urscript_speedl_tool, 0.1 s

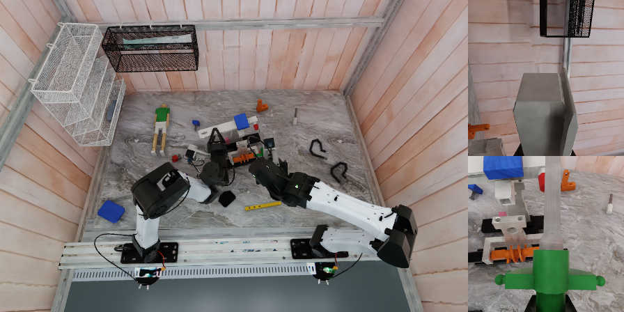R 101 758 405, -9 58 81, 99 -5 14, 20. L -75 763 528, -12 -18 98, 0 -98 -18, 24. Camera 966, -1 87 49, 100 1 0

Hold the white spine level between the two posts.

speedl(in_tool([0.000, 0.000, 0.000, 0.00, 0.00, 0.00]), a=5) # right
rq_move(255) # right
speedl(in_tool([0.013, 0.022, 0.001, -0.01, -0.06, -0.10]), a=5) # left
rq_move(255) # left
